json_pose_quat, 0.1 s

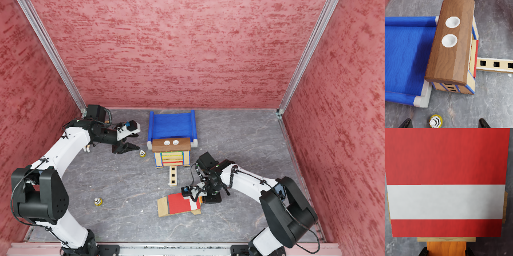R 204 -114 38, -2 25 -97, 99 17 2, 30. L 379 168 190, 26 -72 -65, -97 -22 -14, 56. Camera -126 -62 893, 64 0 -77, 0 -100 0
{"right": {"position": [0.204, -0.114, 0.038], "rotation": [0.091, -0.639, -0.758, -0.090], "gripper": 0.030}, "left": {"position": [0.379, 0.168, 0.190], "rotation": [0.210, 0.689, -0.590, 0.365], "gripper": 0.056}}

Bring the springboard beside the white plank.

{"right": {"position": [0.202, -0.115, 0.030], "rotation": [0.095, -0.640, -0.758, -0.084], "gripper": 0.000}, "left": {"position": [0.379, 0.168, 0.189], "rotation": [0.209, 0.690, -0.590, 0.365], "gripper": 0.057}}
